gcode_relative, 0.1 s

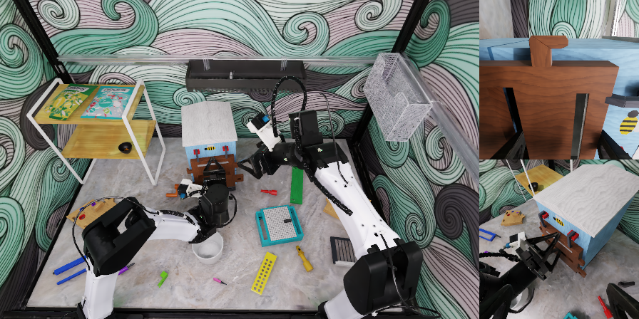R 375 -92 317, 43 74 -52, 82 -56 -12, 92. L 430 27 188, 99 16 -3, 3 1 100, 69. Camera -124 -68 885, 65 1 -76, 1 -100 0

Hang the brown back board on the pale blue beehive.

T2 G91 G1 X-0.4 Y0.0 Z-2.0 A0.0 B0.0 C0.0 S81.2
